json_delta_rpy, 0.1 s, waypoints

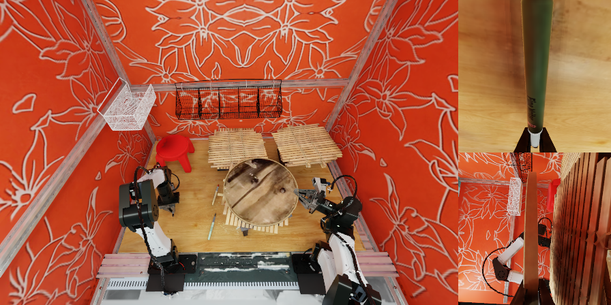R 213 -217 228, 54 84 2, 7 -2 -100, 9. L 232 345 30, -23 -5 -97, 18 -98 0, 9. Camera -159 35 909, 66 2 -75, 0 -100 -3

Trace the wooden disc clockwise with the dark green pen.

{"right": {"position": {"x": -5.8, "y": -1.4, "z": 2.7}, "rotation": {"roll": 1.6, "pitch": 3.7, "yaw": -7.3}, "grip": 0.00}, "left": {"position": {"x": -2.9, "y": -1.2, "z": -16.6}, "rotation": {"roll": -0.4, "pitch": 1.0, "yaw": 0.2}, "grip": 0.00}}
